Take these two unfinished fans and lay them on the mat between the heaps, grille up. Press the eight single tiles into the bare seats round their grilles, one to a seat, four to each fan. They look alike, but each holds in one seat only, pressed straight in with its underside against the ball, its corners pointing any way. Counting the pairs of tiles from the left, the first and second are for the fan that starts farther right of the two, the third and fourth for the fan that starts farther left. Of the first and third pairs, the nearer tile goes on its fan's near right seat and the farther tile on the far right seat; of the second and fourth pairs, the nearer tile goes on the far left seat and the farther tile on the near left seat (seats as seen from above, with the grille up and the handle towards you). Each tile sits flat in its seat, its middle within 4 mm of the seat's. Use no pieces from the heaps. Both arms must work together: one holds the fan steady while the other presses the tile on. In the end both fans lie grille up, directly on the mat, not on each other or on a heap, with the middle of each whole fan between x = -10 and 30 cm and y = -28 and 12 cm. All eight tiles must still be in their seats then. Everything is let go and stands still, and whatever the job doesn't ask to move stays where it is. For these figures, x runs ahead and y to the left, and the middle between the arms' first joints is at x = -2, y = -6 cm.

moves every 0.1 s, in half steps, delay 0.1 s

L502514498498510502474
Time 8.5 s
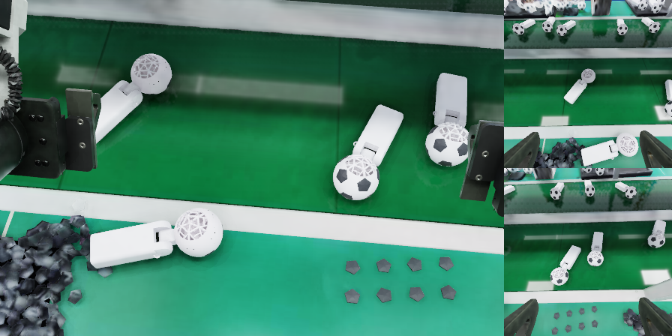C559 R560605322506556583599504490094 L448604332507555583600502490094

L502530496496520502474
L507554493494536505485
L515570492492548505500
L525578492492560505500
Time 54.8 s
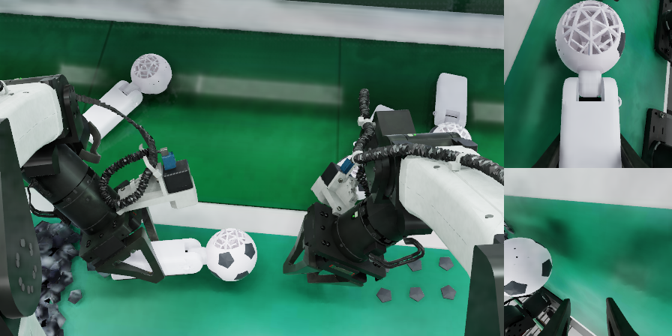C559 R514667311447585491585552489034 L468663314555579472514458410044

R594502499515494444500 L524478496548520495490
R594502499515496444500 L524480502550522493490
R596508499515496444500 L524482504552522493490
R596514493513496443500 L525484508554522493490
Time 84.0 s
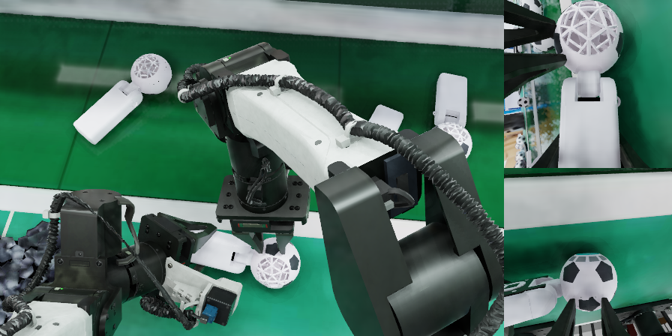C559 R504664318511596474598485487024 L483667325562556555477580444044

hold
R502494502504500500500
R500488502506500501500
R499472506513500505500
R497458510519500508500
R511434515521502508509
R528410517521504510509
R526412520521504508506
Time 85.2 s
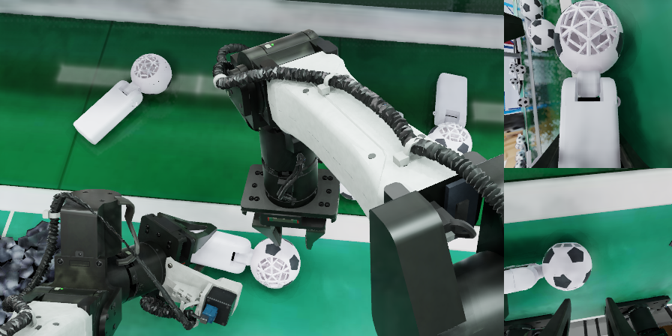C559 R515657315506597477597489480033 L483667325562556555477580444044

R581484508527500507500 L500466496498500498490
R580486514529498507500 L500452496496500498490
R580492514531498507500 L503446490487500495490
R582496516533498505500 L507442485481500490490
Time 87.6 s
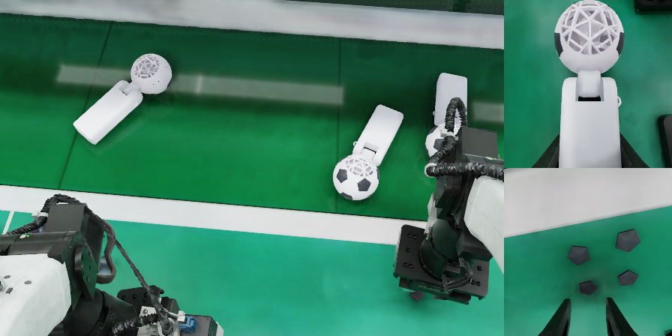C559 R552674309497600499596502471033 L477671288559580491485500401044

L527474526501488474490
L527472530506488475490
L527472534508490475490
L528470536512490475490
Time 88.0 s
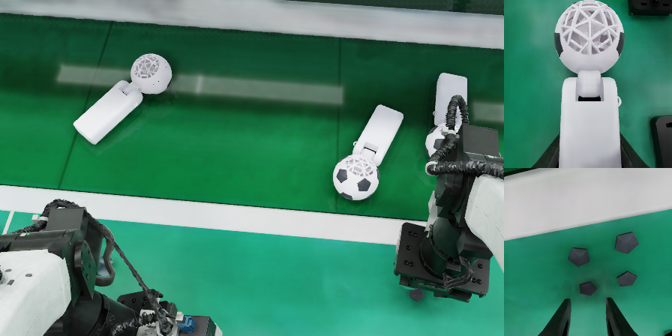C559 R552674309498600499596502471033 L477672287560579488485496401044

L528470536512488477490
L528470538512488477490
L528470538512488477490
L526470538512488479490
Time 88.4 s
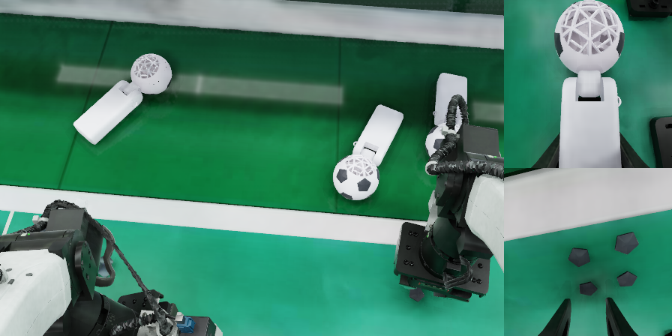C559 R552674310497600499596502471033 L478671287562578488486496401044

L522474536512490481490
L517478534513492485490
L513482531511494489490
L508486523509496493490
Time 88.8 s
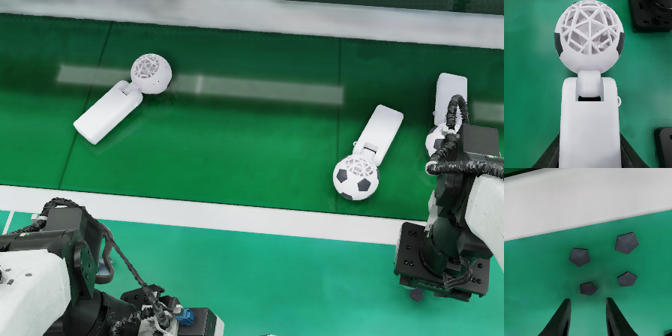C559 R552674310497600499596502471033 L480669289567574492489499401044

L504490516508498495490
L501496506
hold
hold
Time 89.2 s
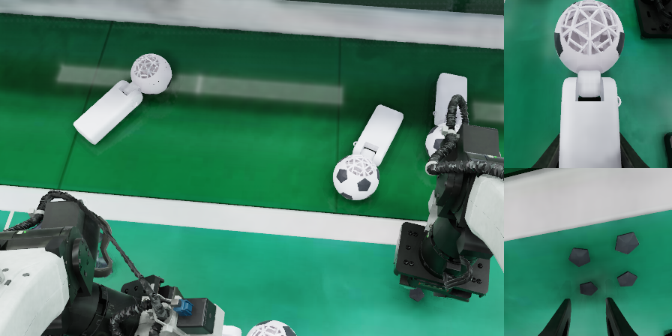C559 R552674310497600499596502471033 L481668291569572495491502400044

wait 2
L498514500
L498526498
L500536498
L499546492
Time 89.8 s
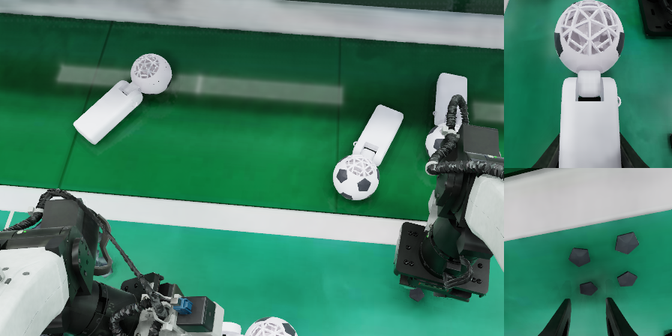C559 R552674310497600499596502471033 L481669293569573497491504400044

L501546486494504501490
L500540484494504501490
L501532486
L500530484
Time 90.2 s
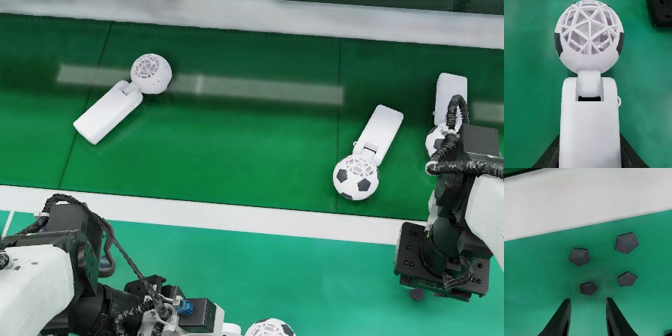C559 R552674310497600499596502471033 L480673294569572497491504401044

L500526480
L500526478494502501490
L500522478494502501516
L500518478492502501516
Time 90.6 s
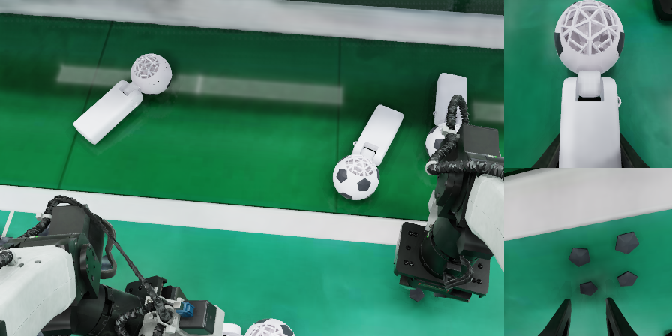C559 R552674309497600499596502471033 L480675294569573497490505401044

L502516478492502501515
L500516478492502503500
L500516476492502503500
L498516478492502503500
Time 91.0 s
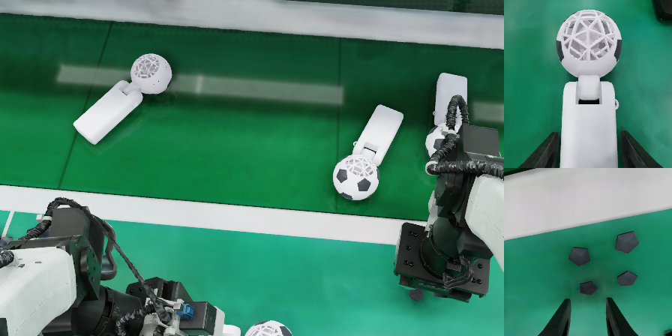C559 R552674309497600499596502471033 L481675293569572497490505401058

L491484487494502503509
L481454494496502502509
L470410499496494502505
L460376500498490504500
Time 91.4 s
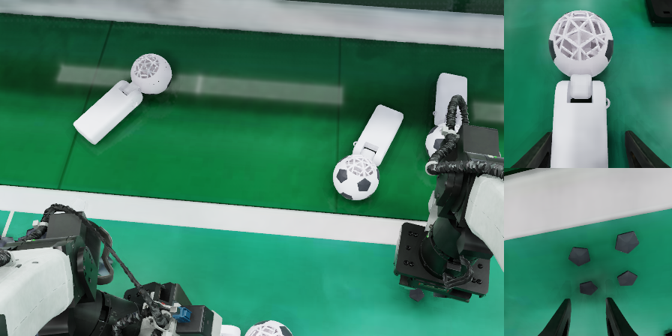C559 R552674309497600499596502471033 L479672294570571498492504400067

L449380515494482505500
L444398525486476501500
L441440550482472500500
L439470572482470500500
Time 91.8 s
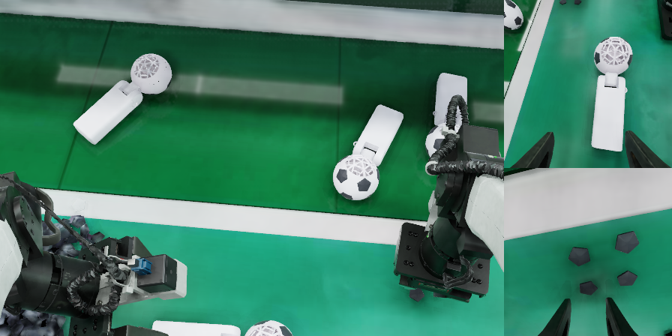C559 R552674309497600499596502471033 L469655303569572511507508401067

L436490591486468499500
L432496607490464501500
L428496624496462502500
L426496634500460504500
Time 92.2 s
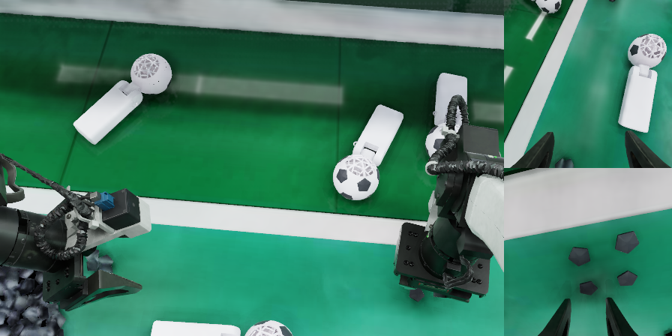C559 R552674309497600499596502471033 L459656318568572516522501403067

L425494640500458502500
L425494640502454502500
L423492642502454500500
L423492642502454500500
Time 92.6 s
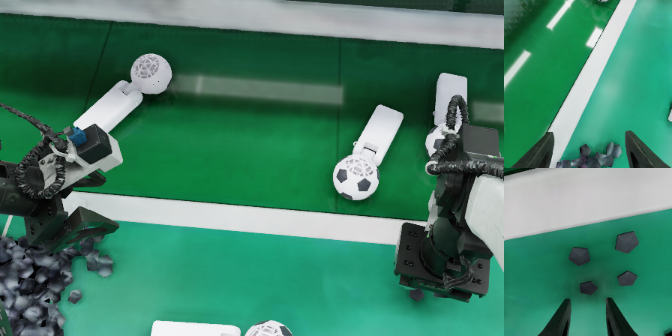C559 R552674309497600499596502471033 L449657337562573528540501408067

L422490646502452500500
L420492646504452500500
L426498646504452500500
L428508648504452502500
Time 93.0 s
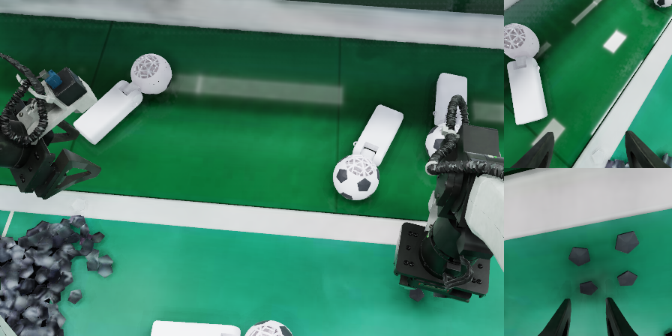C559 R552674309497600499596502471033 L438658357556573540558500419067

L452526625502458502500
L474538605502464504500
L493534575503476506500
L498524559505484508500
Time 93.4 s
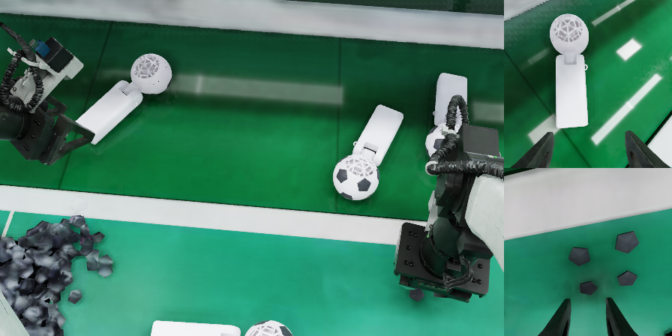C559 R552674309497600499596502471033 L435664370550573547570498429067

L490512541505488508500
L487508527505490506500
L488506521503492506500
L490506517503494506500
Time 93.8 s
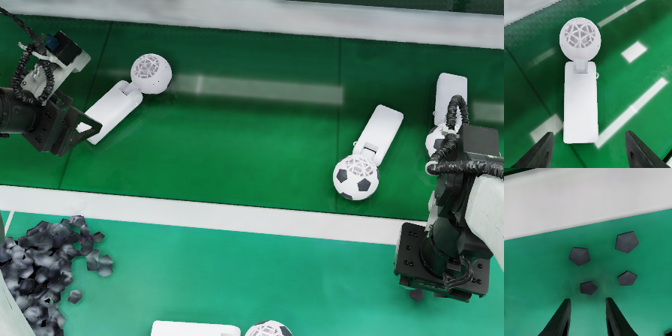C559 R552674309497600499596502471033 L435665374548572550573499431067

L489508515501496506500
L491508513501496506500
L493506513500496504500
L495500511
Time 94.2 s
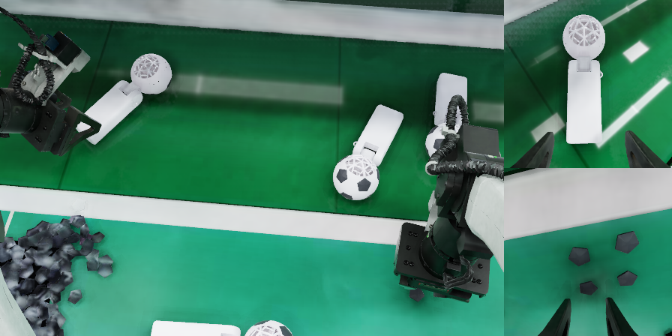C559 R552674309497600499596502471033 L434666374546573550574500432067

L497496508
L499496506
L498496504
L498496504
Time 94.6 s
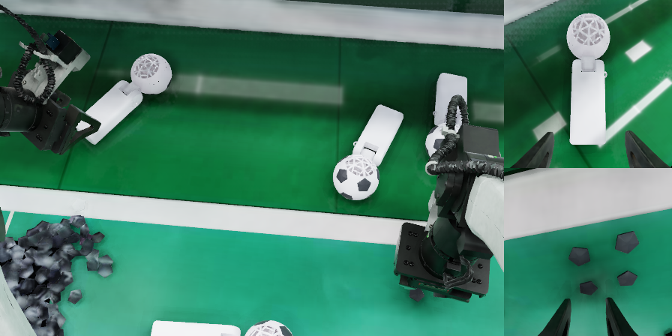C559 R552674309497600499596502471033 L434667375545573551574500433067

L498496502
L498494502
L500494502
L500494502
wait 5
L507510507
L515522515
L520532522
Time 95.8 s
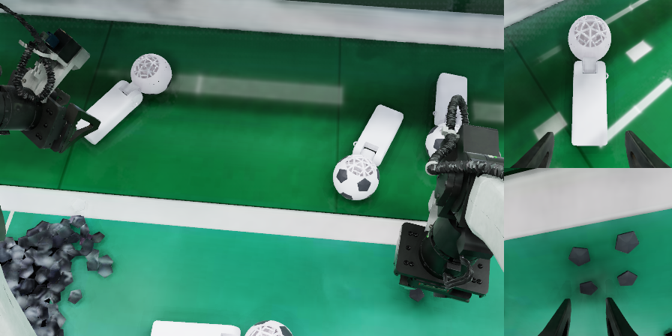C559 R552674309497600499596502471033 L434667376546573551574501433067

L523538526
L517538529
L513534527
L508530523
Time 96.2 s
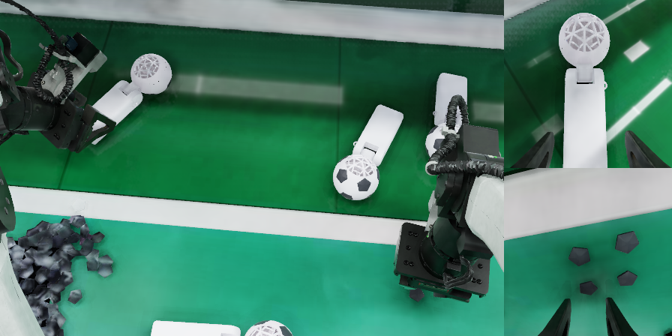C559 R552674309497600499596502471033 L439672379547573549573499432067

L506524522
L502518518
L502516516
L502516516
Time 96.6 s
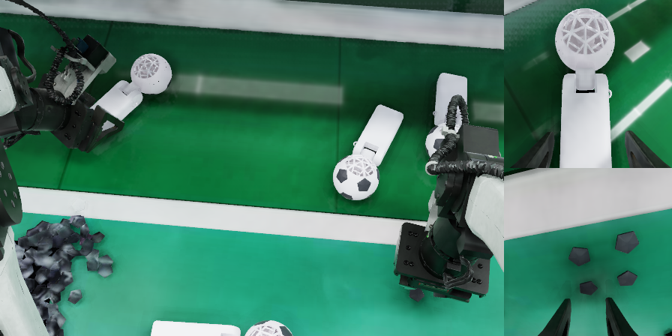C559 R552674309497600499596502471033 L440675381547573550573500432067

L504518516
L506518518
L501514514
L497510510
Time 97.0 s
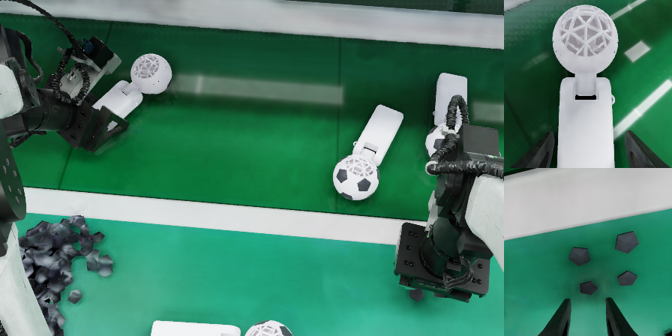C559 R552674309497600499596502471033 L442677382547573550573500432067

L495506509
L495504507
L495506507
L494506505
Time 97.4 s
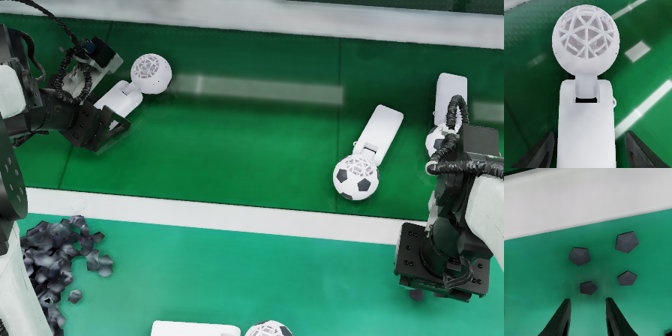C559 R552674309497600499596502471033 L442677383546573550574500432067

L496506504
L496504502
hold
hold
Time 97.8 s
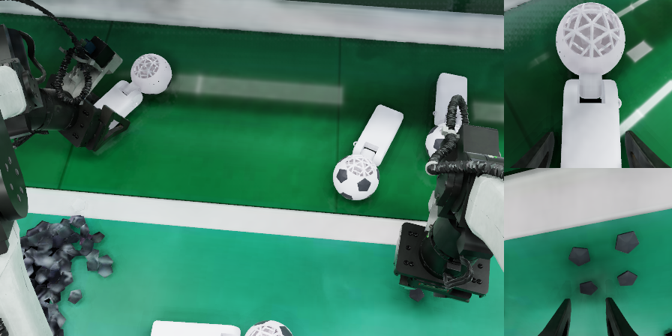C559 R552674309497600499596502471033 L441678383545573551574501433067

hold
hold
L500500500500502500460
L500500500500502500460
L500500500500502500460
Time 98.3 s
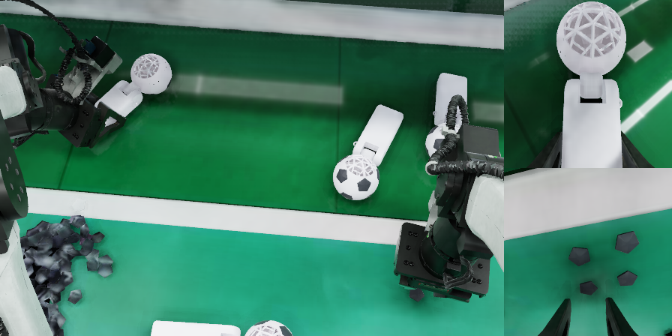C559 R552674309497600499596502471033 L441678384545573551574501433044

L500500498500500500460
L500500498500500500460
L500500498500502500460
L500474498
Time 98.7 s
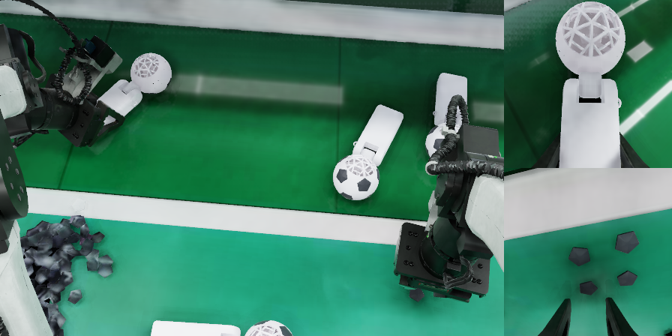C559 R552674309497600499596502471033 L441678384545573551574501433044

L502446498
L507406489490510499490
L514370479482518496490
L531362443475526494490
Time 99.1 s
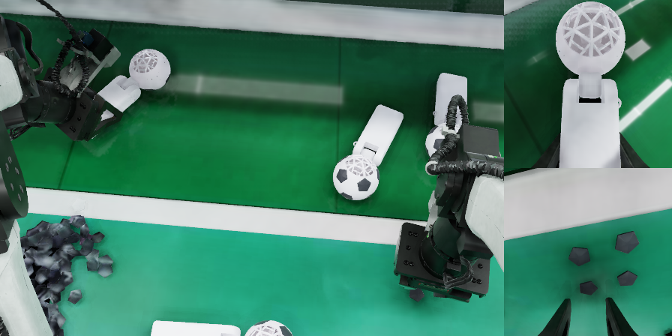C559 R552674309497600499596502471033 L440670385546575547573499431044

L552384398467530491490
L576432350454532486490
L588452333452534485490
L593454334458536486490
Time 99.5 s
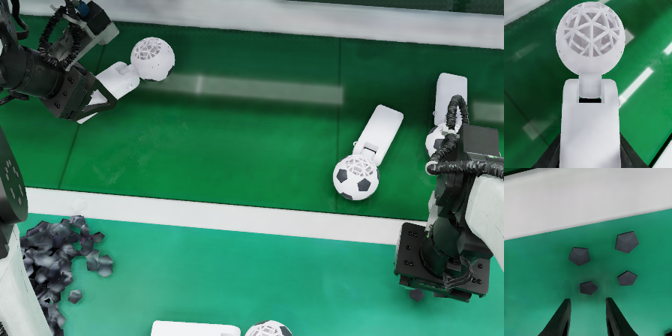C559 R552674309497600499596502471033 L446660374552580529563486424044

L592458330460536486490
L588462329458534486490
L584466331458534486490
L582466331459532488490
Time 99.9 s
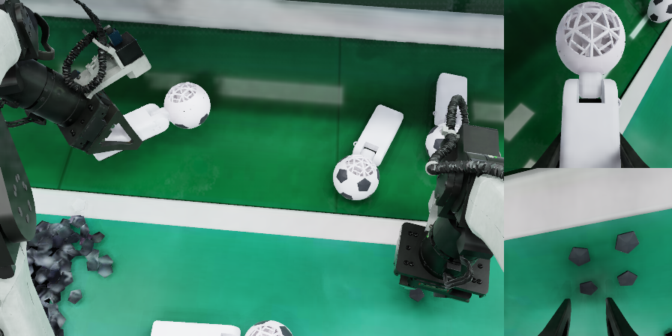C559 R552674309497600499596502471033 L458659354559581505549470418044

L580466330457532488490
L578468330457532488490
L574470330457532488490
L572484330455530488490
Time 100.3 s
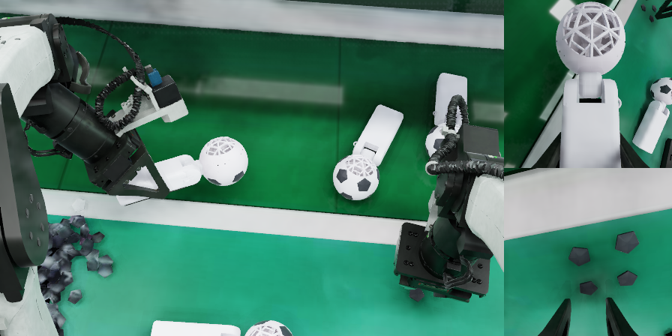C559 R552674309497600499596502471033 L470659335560578481534454418044

L568494333453530488490
L556500352457526490490
L546502375463522490490
L531494405473512491490
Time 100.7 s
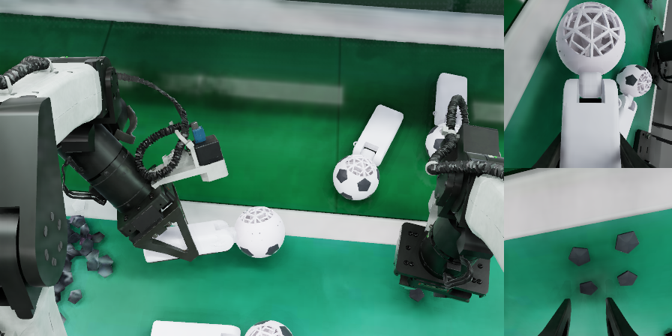C559 R552674309497600499596502471033 L479664316557571459521439424044

L523488427481506492490
L515482450487500493490
L514476462491498493490
L513472469493498493490
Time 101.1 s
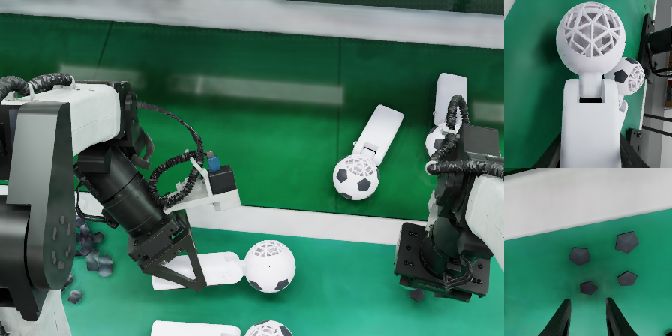C559 R552674309497600499596502471033 L480666311556569454519435426044

L511470469491498493490
L511470469491498493490
L511468467491498493490
L509470471491498493490
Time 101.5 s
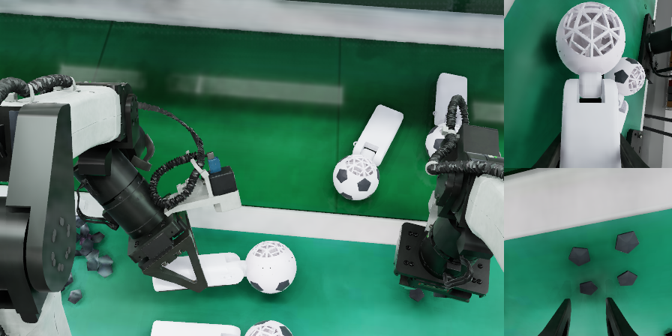C559 R552674309497600499596502471033 L481666310557569455518436425044

L508476475489498495490
L504484480490498497490
L502490484490500499490
L499494490494500501490
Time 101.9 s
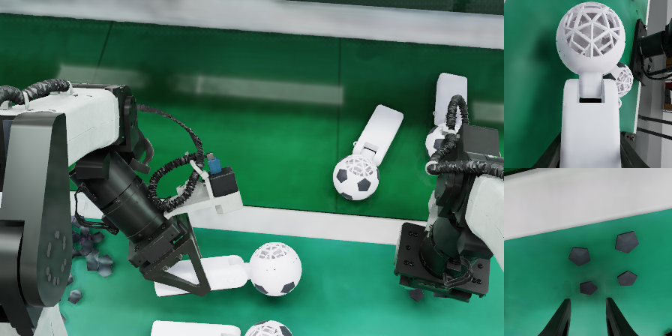C559 R552674309497600499596502471033 L482663307559566453518433428044

L500496496
hold
hold
hold
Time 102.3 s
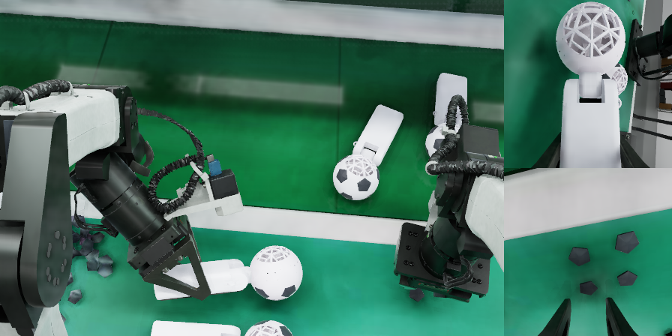C559 R552674309497600499596502471033 L482663306559565452518432429044

hold
L498514502
L498526502
L498526502
R500508500 L499534506
R500514500 L499540510
R500520500 L499546512
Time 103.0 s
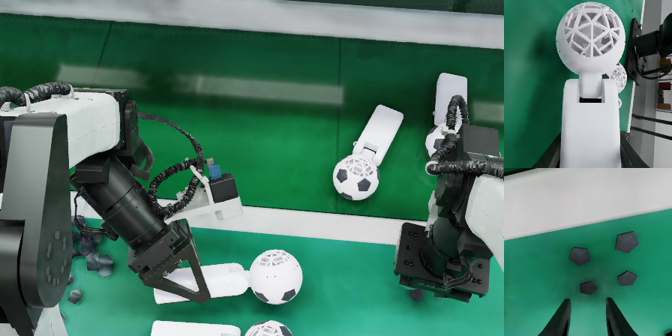C559 R552674309497600499596502471033 L482664305559565452518432429044

R500520500500498500500 L499542512
R500526500 L499544512
R500532498 L499544510
R499532494 L499540510
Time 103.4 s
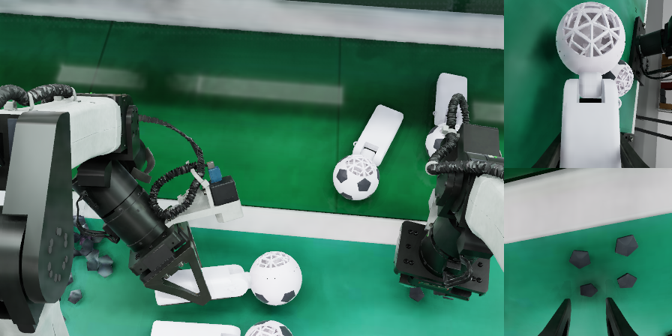C559 R552674311498600501596502471033 L482666306559565452518432429044

R499534492 L499538510
R499534492 L499538510
R499532492 L499538508
R499530490 L499538506
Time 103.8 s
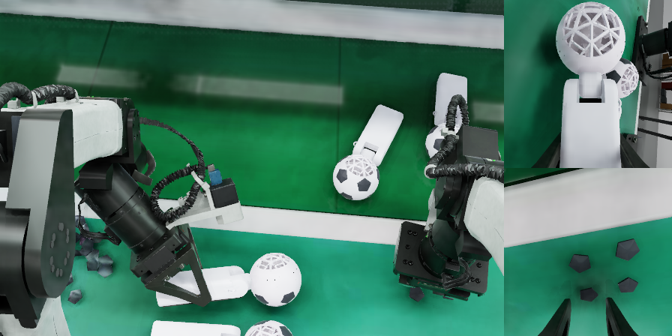C559 R552675311498600501596503471033 L482668306559565452517432429044

R497528490 L499534508
R497528488 L499532508
R499524490 L499530508
R500514496 L499530508
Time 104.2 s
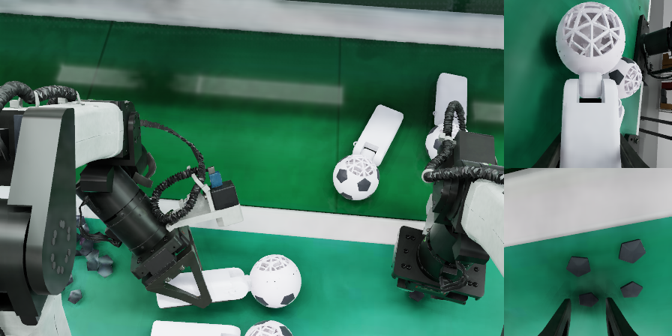C559 R552678309497600499596502471033 L482668306559565453517432428044

R500504502 L499528508
L499524506
L498514504
L498508502
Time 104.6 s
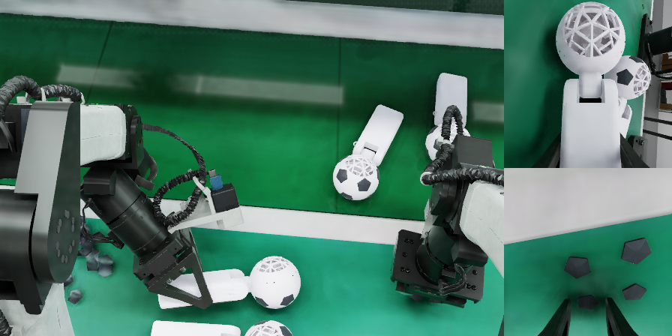C559 R552679309497600499596502472033 L482671306559565452517432429044

L498508502
L498506502
L498506502
L498506502
L498506502
L498506502
R500502500500500500493 L498506502
R500502500500500500493 L498506502
R498502500500500500489 L498506502
R498502500500500500493 L498506502
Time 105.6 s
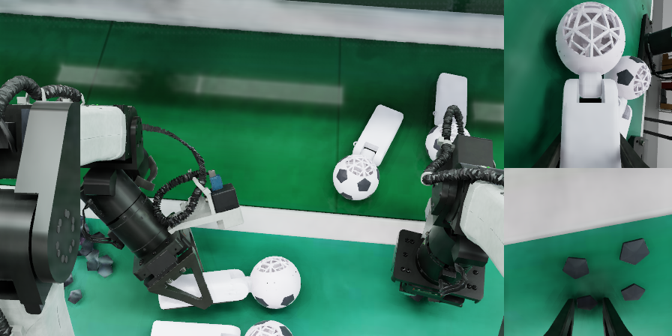C559 R552679309498600499596502471024 L482671306559565452517432429044

R498502500500500500476 L498506502
R498502498500500500480 L498506502
R498502498500500500483 L498506502
R498502498500500500483 L498506502
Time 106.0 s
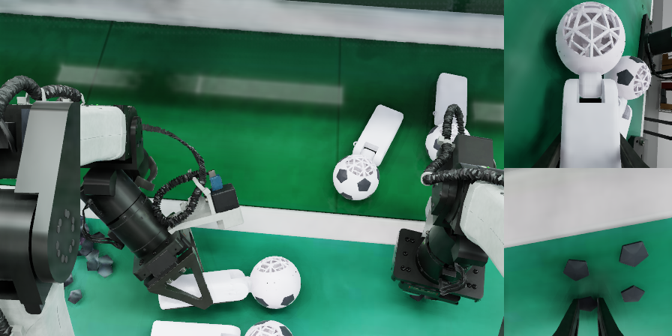C559 R552679310498600499596502471018 L482671306559565452517432429044

R498502496498500500483 L498506502
R498490496 L498506502
R498480496 L498506504
R498454498502498498490 L498506504
R498430498504496498490 L498506504
R490390499511494493490 L498506502
R484360504519490488490 L498506502
R443376495523488486490 L498506504
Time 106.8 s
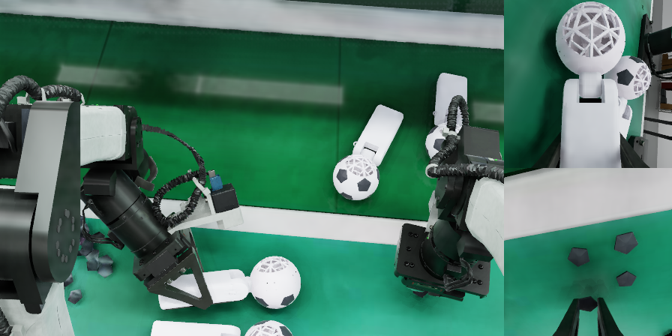C559 R551669311499600504596502474017 L482671306559565452517432429044

R412406480519490484490 L498506502
R388446469515494485490 L498506502
R388466467516500482490 L498506502
R394478468518506482490 L498506502
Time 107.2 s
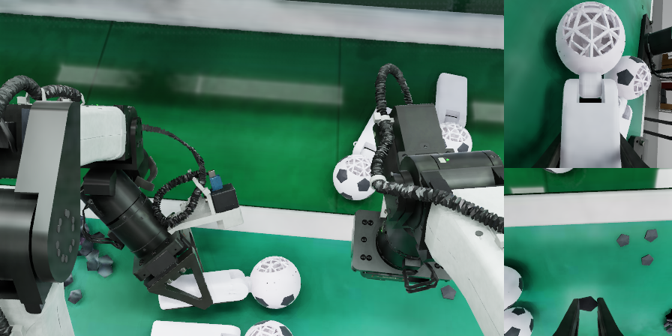C559 R532658310503599516599499489017 L482671306559565452517432429044

R399480472522510480490 L498506504
R404478479526514481490 L498506504
R404476485528514481490 L498506504
R420482500527516483490 L498504502
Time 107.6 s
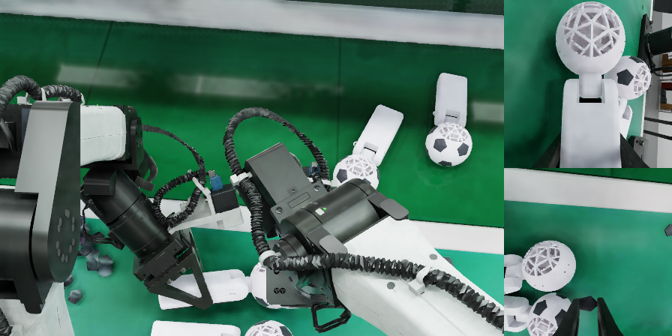C559 R512659304509597523600492497017 L482671306559565452517432429044

R431480513529516487490 L498504502
R464484522525518492490 L498506502
R484488526524516496490 L498506502
R495484527520514500490 L498504502
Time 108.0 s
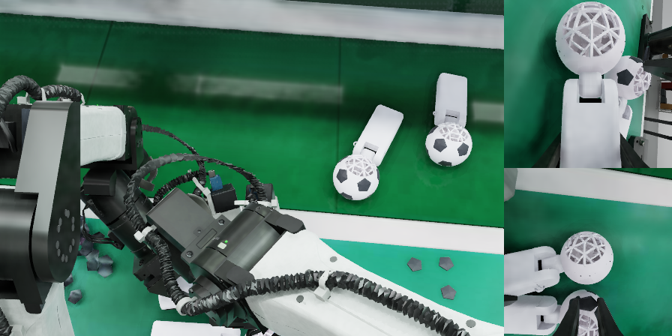C559 R503661303516595528599485494017 L482671306559565452517432429044

R496480524518510500490 L498506504
R498480520514506499490 L498506504
R500482516512506499490 L498506502
R500482516512504499490 L498504504
